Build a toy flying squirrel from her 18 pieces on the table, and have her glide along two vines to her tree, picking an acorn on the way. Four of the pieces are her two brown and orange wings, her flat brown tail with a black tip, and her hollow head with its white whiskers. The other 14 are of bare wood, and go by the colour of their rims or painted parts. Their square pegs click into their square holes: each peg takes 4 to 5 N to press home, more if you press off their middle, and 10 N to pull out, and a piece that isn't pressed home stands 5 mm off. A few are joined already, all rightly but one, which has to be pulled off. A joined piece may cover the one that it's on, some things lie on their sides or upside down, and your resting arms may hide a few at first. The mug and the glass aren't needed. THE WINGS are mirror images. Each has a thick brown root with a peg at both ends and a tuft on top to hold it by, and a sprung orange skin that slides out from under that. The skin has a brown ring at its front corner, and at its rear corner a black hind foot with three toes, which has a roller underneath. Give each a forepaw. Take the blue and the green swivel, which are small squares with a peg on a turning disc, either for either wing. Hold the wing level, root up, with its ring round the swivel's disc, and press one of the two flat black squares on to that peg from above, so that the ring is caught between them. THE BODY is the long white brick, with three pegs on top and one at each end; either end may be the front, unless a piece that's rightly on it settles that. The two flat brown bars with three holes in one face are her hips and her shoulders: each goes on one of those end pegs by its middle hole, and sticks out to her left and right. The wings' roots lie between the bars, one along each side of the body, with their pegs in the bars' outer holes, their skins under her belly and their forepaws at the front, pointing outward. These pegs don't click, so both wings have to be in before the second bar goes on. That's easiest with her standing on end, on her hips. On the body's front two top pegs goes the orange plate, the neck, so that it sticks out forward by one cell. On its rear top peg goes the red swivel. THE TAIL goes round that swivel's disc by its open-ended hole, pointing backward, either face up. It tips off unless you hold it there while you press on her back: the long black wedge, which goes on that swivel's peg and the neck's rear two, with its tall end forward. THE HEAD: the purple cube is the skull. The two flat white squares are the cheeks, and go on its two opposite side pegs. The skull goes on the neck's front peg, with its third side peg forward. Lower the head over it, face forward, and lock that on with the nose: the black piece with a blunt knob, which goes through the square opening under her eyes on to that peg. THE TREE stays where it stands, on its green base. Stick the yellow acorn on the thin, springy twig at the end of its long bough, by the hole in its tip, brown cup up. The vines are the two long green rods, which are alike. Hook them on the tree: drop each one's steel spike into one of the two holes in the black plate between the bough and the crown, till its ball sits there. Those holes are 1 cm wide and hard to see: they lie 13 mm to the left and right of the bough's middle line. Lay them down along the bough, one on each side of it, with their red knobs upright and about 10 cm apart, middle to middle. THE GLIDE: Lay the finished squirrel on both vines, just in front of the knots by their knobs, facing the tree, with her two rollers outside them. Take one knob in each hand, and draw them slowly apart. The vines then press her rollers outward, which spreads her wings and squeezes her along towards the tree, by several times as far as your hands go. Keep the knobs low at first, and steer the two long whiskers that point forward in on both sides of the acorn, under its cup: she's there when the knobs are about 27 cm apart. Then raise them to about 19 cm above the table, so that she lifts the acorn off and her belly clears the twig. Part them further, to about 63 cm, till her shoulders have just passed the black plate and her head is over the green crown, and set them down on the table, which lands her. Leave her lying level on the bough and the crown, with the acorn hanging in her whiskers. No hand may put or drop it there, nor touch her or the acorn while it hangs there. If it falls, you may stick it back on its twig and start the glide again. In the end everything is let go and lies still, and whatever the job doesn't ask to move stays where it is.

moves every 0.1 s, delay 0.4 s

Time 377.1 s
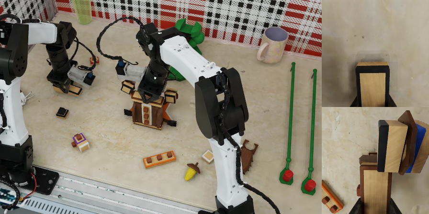C550 R490706433475597508528499596031 L419734467499600501471500404031

R500504499
R510526489492500493490
R519548479485500487490
R522554477480501486490
R525557477477501485490
R526558473478501487490
R527559468480501488490
R527558465484500487490
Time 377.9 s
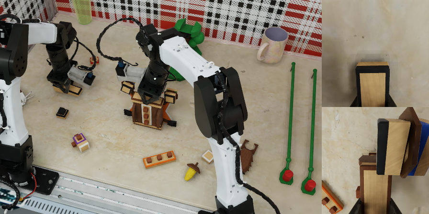C550 R490707433476597507528500596031 L419734467499600501471500404031

R526559463485500485490
R524558465484499481490
R524557467483499477490
R523556471481500476490
